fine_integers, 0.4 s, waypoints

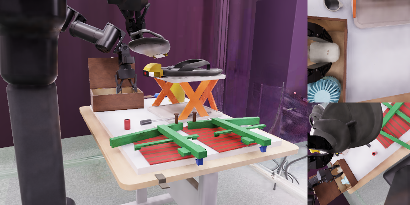R 302 -77 333, 23 41 -88, -74 66 11, 5. L 363 249 37, -3 -26 -96, -100 10 0, 45. Camera 0 -954 336, 37 90 -24, 92 -38 0
30163,-7744,33263,-10868,25001,4056,533,36342,24907,3743,19682,-21711,2637,4503

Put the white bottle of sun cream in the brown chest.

30174,-7741,33252,-10851,24996,4053,0,36228,24890,3093,19679,-21743,2614,5677
